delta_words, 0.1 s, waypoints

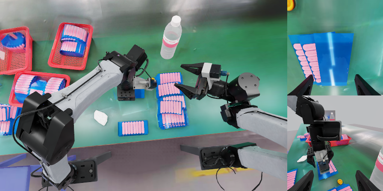R 128 520 207, -94 1 35, 35 2 94, 72. L -66 666 198, 0 100 0, 2 0 -100, 72. Camera 700, 0 97 26, 100 0 0

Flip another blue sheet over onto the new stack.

R up 1 tipaway 0 L left 2 down 4 away 4 tipleft 1 open 1
